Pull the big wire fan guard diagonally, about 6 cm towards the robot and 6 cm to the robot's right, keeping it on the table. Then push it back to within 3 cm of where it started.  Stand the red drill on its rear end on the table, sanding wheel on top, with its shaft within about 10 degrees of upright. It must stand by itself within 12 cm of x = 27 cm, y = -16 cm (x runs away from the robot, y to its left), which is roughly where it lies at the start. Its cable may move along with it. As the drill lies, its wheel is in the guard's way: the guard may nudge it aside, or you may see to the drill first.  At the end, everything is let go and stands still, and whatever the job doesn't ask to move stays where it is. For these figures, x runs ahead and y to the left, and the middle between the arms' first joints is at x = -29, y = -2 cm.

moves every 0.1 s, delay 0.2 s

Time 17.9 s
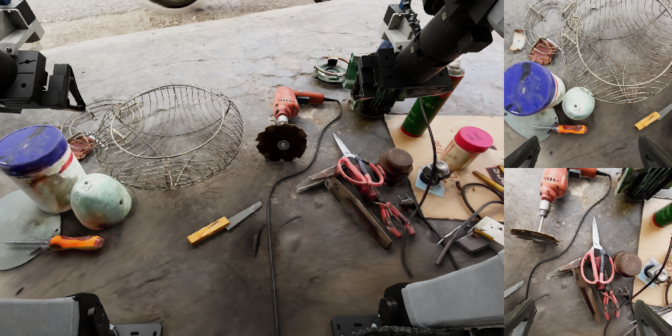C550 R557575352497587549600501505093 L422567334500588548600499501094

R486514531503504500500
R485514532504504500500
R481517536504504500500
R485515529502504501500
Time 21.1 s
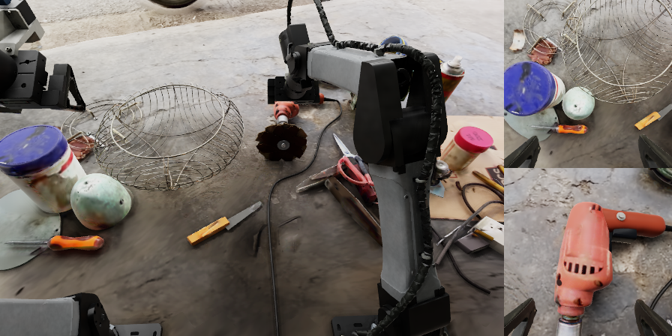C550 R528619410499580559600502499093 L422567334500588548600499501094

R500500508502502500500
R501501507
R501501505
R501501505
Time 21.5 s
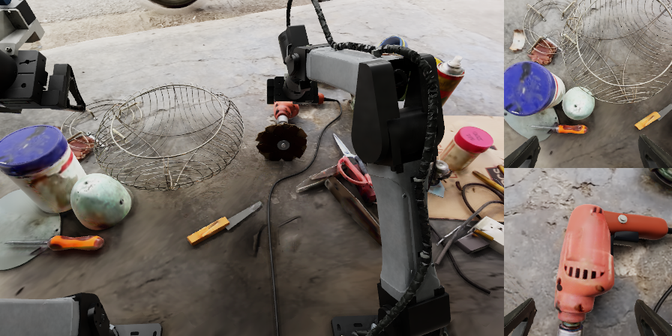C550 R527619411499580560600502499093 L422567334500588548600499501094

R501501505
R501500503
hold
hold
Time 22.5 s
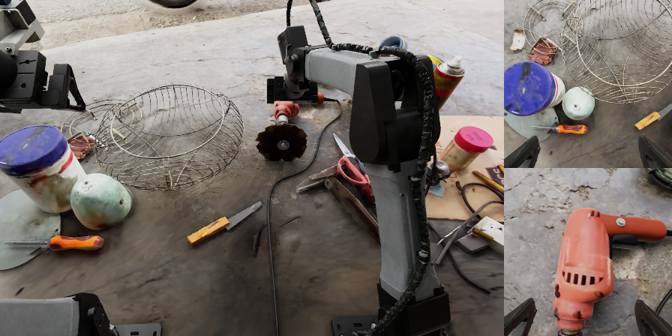C550 R527620413500579561600502498093 L422567334500588548600499501094

R499524513498498500500
R500518511
R501511511
R500508511
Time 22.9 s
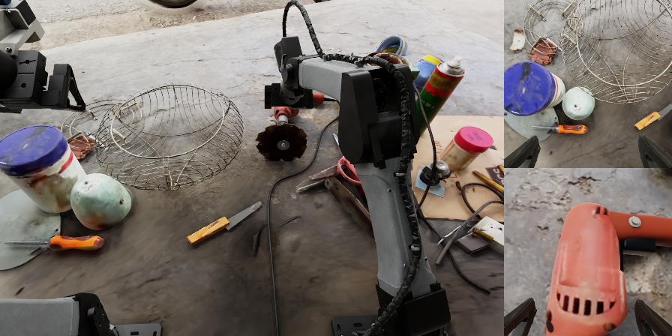C550 R527629417501580560600501497093 L422567334500588548600499501094

R500510509
R499511506499497500500
R499511505499497500500
R499510505499497500500
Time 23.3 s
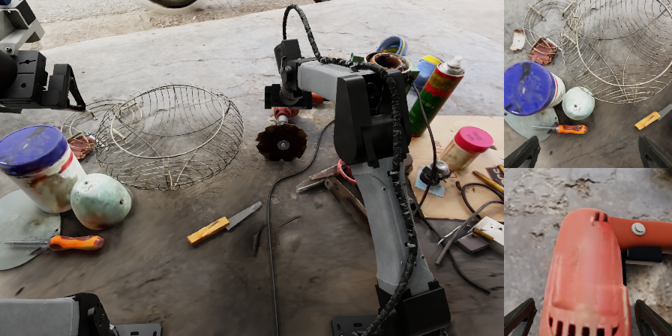C550 R527631421501580561600501497093 L422567334500588548600499501094

R499509506499497501500
R499508506499497501500
R500507503499497500500
R500505500498497500500
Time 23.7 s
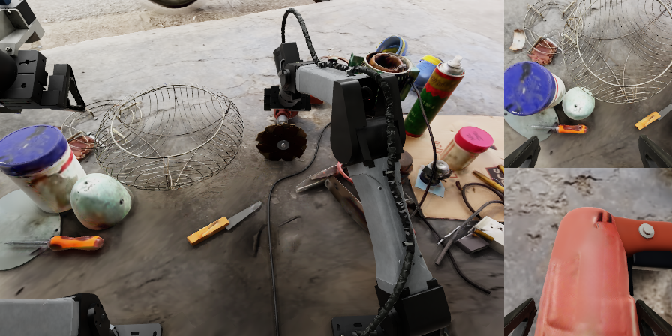C550 R527633422501579561600501497093 L422567334500588548600499501094

R499504499498497500500
R499504499498497500500
R500505498498497500500
R500506497498497500500
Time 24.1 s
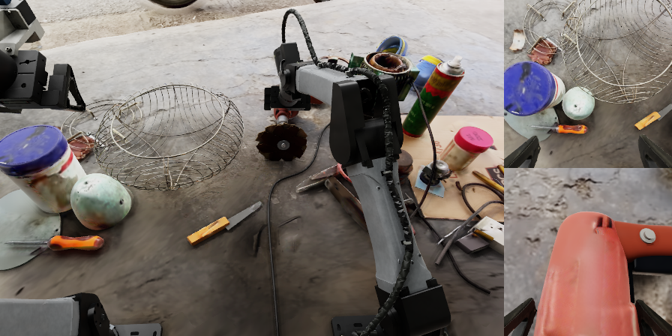C550 R527633423501579561600502497093 L422567334500588548600499501094

R500505497
R500505497
R500505497
R500505497
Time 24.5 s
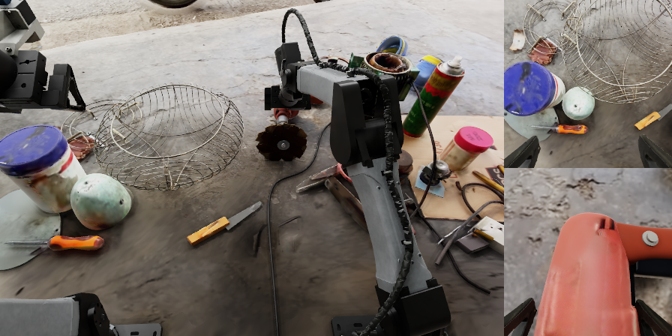C550 R527633424499579561600502499093 L422567334500588548600499501094

R501505497
R501503498
hold
hold
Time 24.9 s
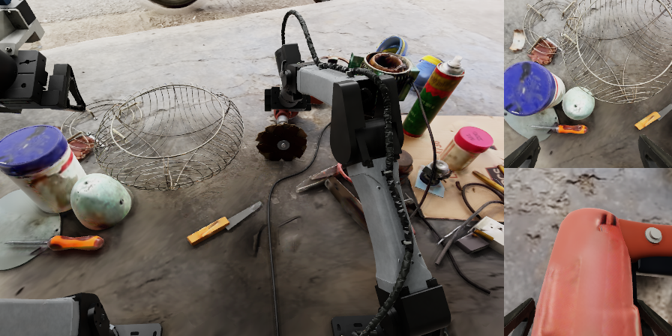C550 R527634423499580560600502500093 L422567334500588548600499501094

hold
R500499500500501500460
R500499500500501500460
R498499500500500501460
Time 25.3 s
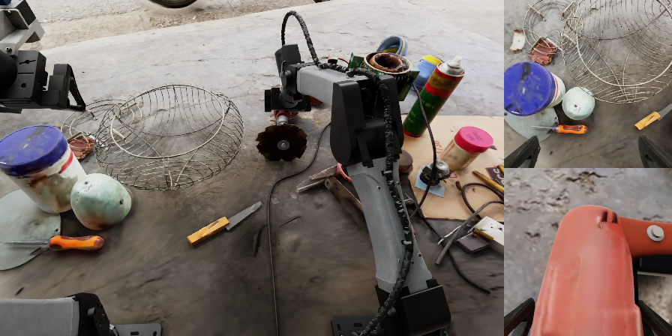C550 R527635423499580560600501499085 L422567334500588548600499501094

R498499500500500501460
R498499500500500500460
R498499500
hold
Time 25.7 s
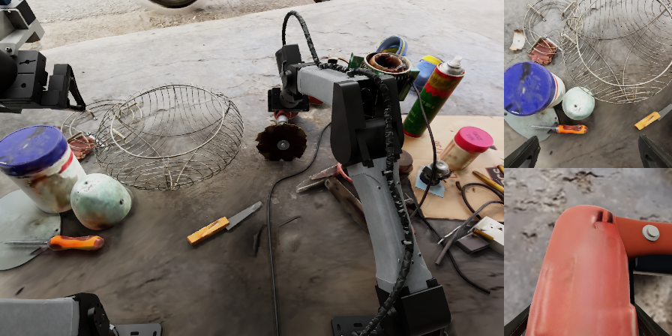C550 R528635423500580560600501499078 L422567334500588548600499501094

R500492500
R500484500
R497469498
R494454496
R490440493
R485425491504500502490
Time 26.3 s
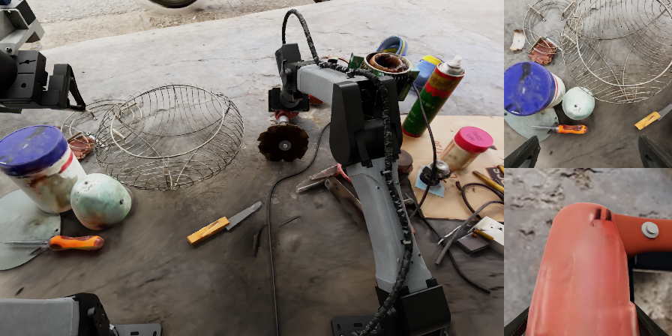C550 R528635422501583556600500499077 L422567334500588548600499501094

R484427498508500502490
R485428507513500503490
R488430518518501503490
R491430523521501504490
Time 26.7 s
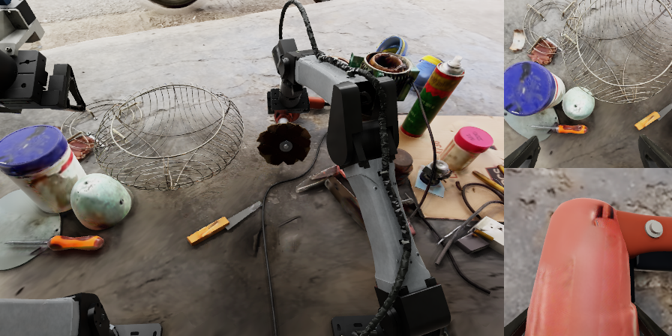C550 R527634414502589545600498500076 L422567334500588548600499501094

R492430523521501504490
R492430524521501504490
R492431524521501504490
R493432524520501504490
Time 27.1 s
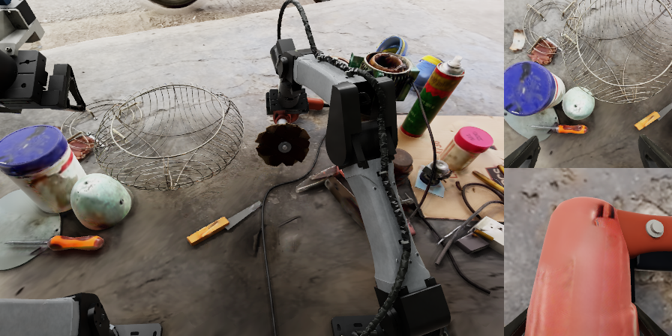C550 R526634413502590544600498500076 L422567334500588548600499501094

R496434523520501503490
R499440521518502503490
R503449517515502502490
R504459514513502501490
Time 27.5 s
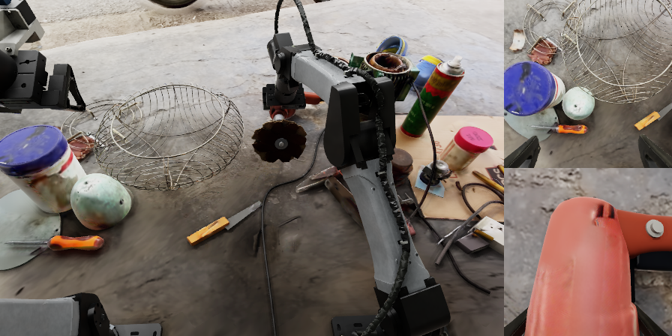C550 R523629415500588548600500501076 L422567334500588548600499501094

R504470512510501501490
R502482509507501501490
R501495506503500500490
R500506502
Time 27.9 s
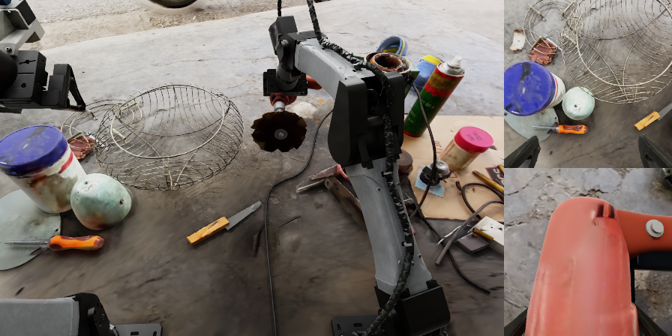C550 R523617418499582557600501499076 L422567334500588548600499501094

R500510500
R500510500
R500501495500503504490
R500493489501506508490
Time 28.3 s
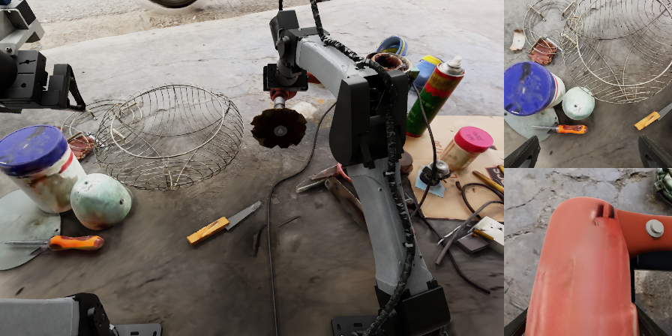C550 R523614419499580560600502499076 L422567334500588548600499501094

R500481482502511514490
R500466477502514519490
R498453478504516524490
R495447480505516526490
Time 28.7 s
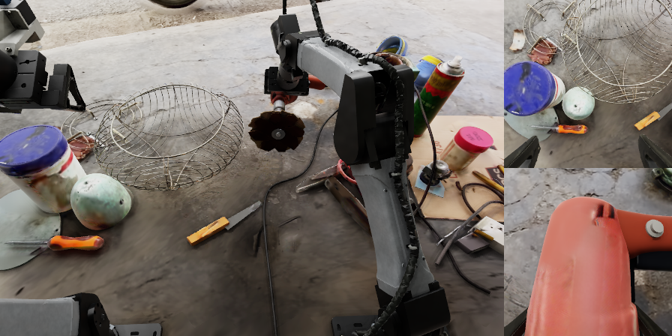C550 R524615415499581558599508490076 L422567334500588548600499501094

R495452479502515528490
R495463478498514528490
R495477476493513528490
R495488473488512527490
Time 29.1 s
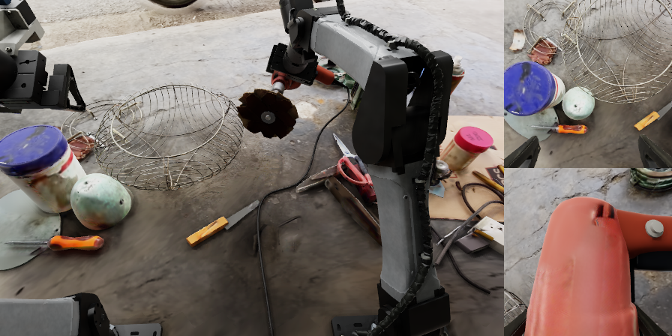C550 R524597411493575565593528478076 L422567334500588548600499501094

R494494471485511527490
R493492472484510528490
R491484473486510529490
R491475475488510530490
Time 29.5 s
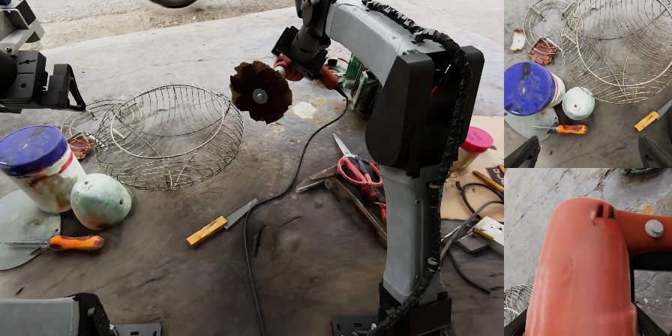C550 R526591406486576563580546462076 L422567334500588548600499501094

R490473476489510530490 L508508500499502503500
R490474476488509530490 L516517500499504505500
R489480476487507528490 L526523501499505508500
R488486477486506527490 L528521503501504511500
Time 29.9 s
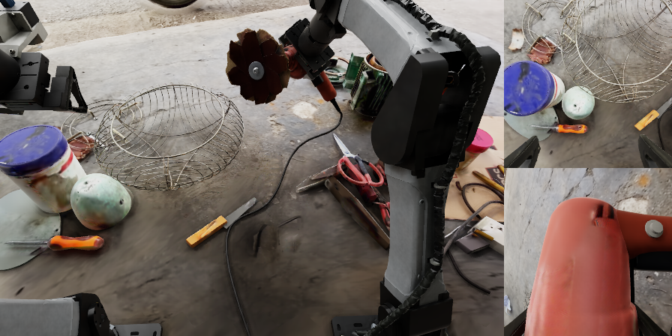C550 R527585402477577559559560446076 L425571333501589545600501497094

R486492478486503524490 L523514506504502511500
R485496478485502524490 L522513509504501511500
R485496478485502525490 L523513510504500512500
R484498480485501524490 L522512509504500511500
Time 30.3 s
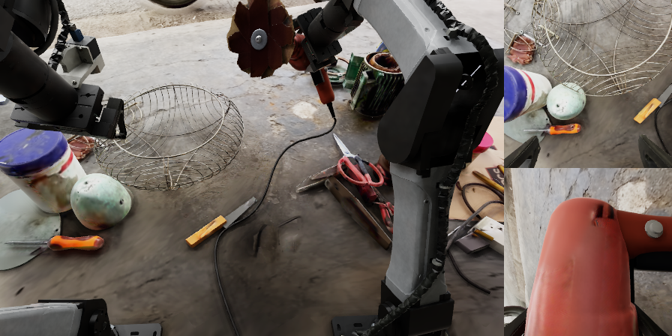C550 R529580399470576557542564436076 L437580332497591541599510486094

R485499480485502525490 L524513510503500511500
R484499480484502525490 L525515511502500512500
R483500481485501524490 L524514512502500511500
R483502481484500525490 L527514511501501511500
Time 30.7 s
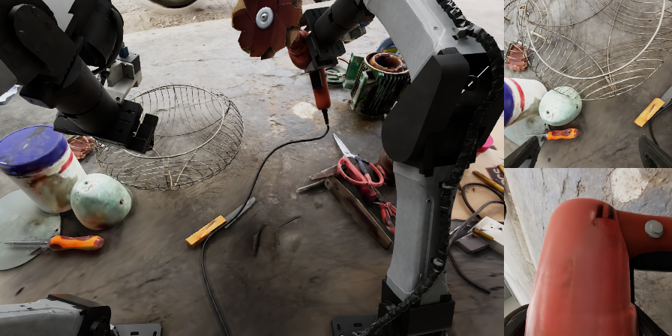C550 R529579397464576555529565429076 L446584333491590542596519479094

R483503480483500527490 L528513512502501512500
R482503481483499526490 L526511511502501512500
R482507481482499527490 L529509513502502512500
R481511480480499527490 L530505515503502512500
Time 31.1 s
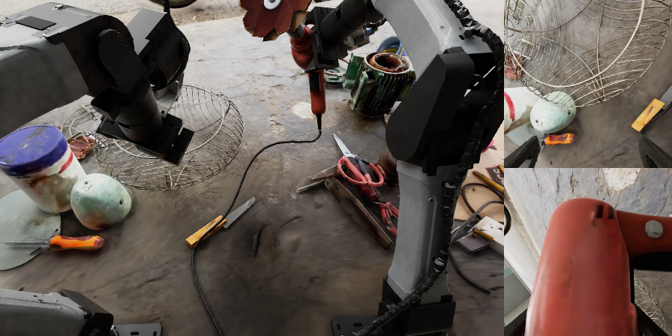C550 R531578397457574553512562423076 L459593335482590539590531470094

R479513480481498527490 L528502514504503511500
R480519481478498528490 L528505513502504514500
R480525482476498530490 L528506513501505516500
R479522483479497528490 L522503512502504514500
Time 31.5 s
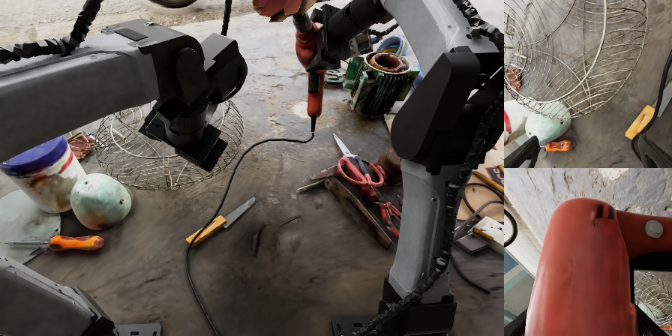C550 R532579396453572551500558419076 L469597337476588540585539464094

R480533486476498530490 L519506512501506516500
R480541487473498531490 L516507513500507518500
R480548490471498533490 L514508516499509519500
R480554494471498533490 L509511515498510520500
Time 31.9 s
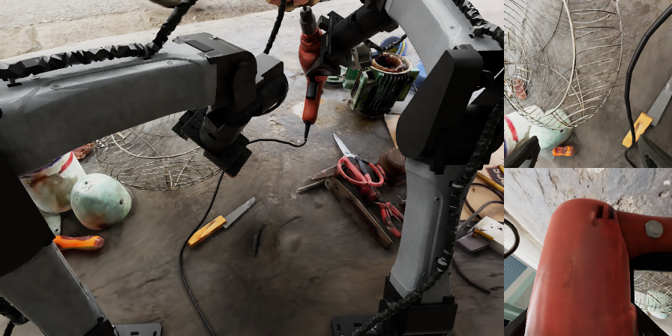C550 R534582396447570548488549414076 L479601341468585541576549457094

R479557495472496531490 L501507511499509517500
R478562493472495529490 L496501509500507514500
R477559489472493527490 L495497508501505511500
R476551486474493526490 L496496507501504509500
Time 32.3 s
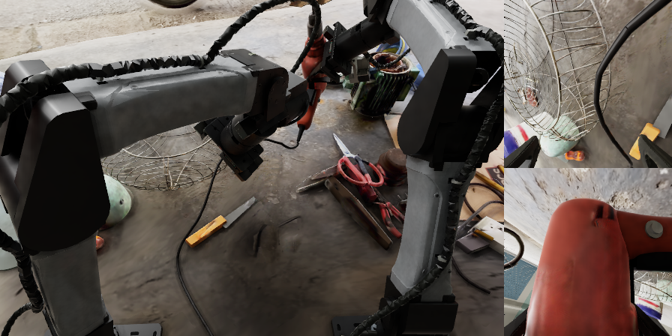C550 R536589399441567545476539411076 L484607345460581542564558449094

R475542485476493526490 L496497506501503508500
R475533484479493525490 L496498505501503507500
R474524483481493525490 L496498505501503506500
R474521482482493525490 L496498504501502506500
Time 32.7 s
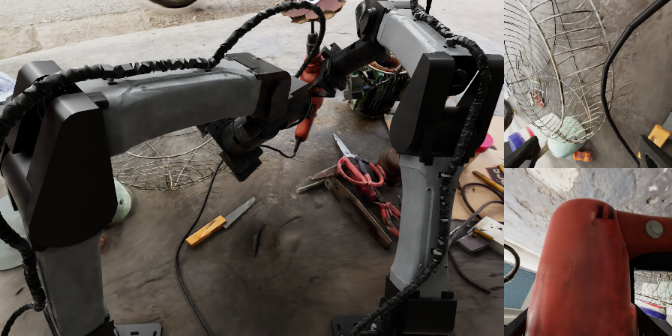C550 R537601401440569539473529408076 L483607346457579543559561447094

R474520482481493525490 L496499504500502506500
R475523481481493525490 L496500504500502506500
R475525481480493525490 L496501504500502506500
R475525478479493524490 L496500504501501505500
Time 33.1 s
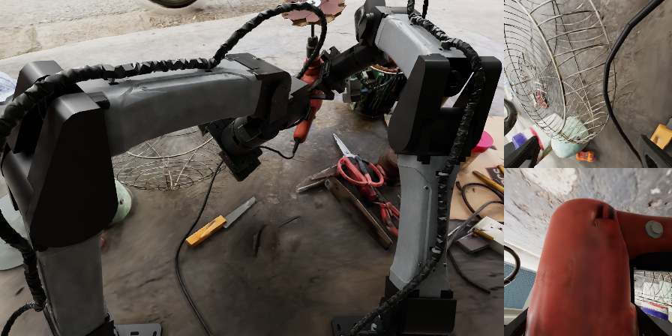C550 R537603403438568539473528408076 L483607346456579543556562445094

R475523477479493524490 L496499503501501505500
R474520476480493524490 L496499503501501505500
R474517474480493524490 L496499503501500505500
R474516474480493524490 L496500503501500504500
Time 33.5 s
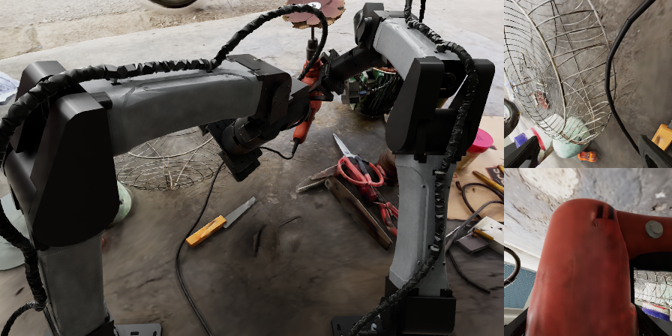C550 R537605404438568538472527408076 L483607346455578544555562445094

R474516474480493524490 L497499502501500503500
R475515474481493523490 L499498502
R476509475483493521490 L499498501
R478499477487493519490
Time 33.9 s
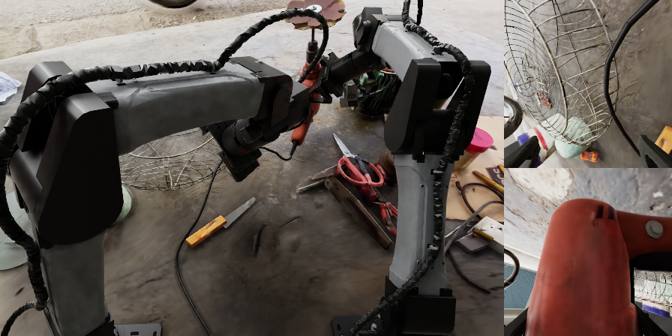C550 R536608403435568536471522407076 L482608347454577544554564445094

R479488479491494517490
R480481483495494516490
R482479487498495515490
R485480490499495513490
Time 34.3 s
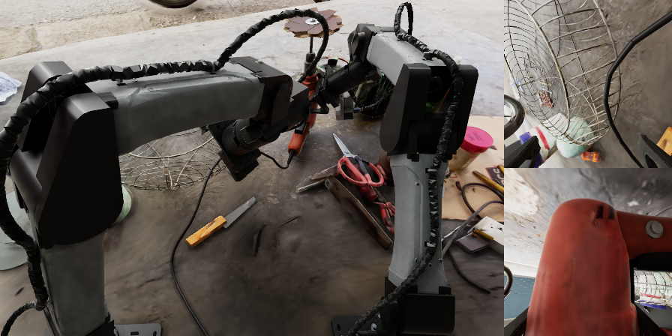C550 R535614400431568527471509405076 L482607347453576545553565446094

R487482493500496511490
R490485494500497508490
R492488496501497507490
R494490497501498505490
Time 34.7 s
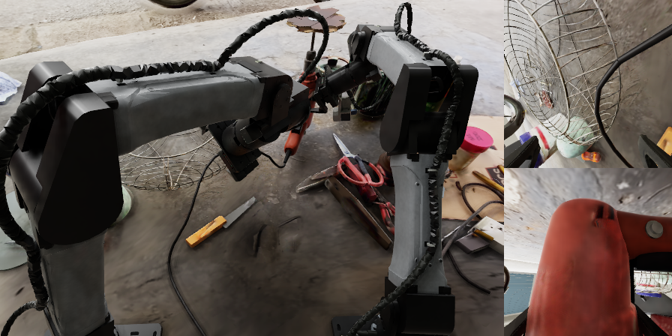C550 R532612398426563524473505404076 L482607347453576545553565446094

R496492498502499503490
R498494499
R499496499
R500496499
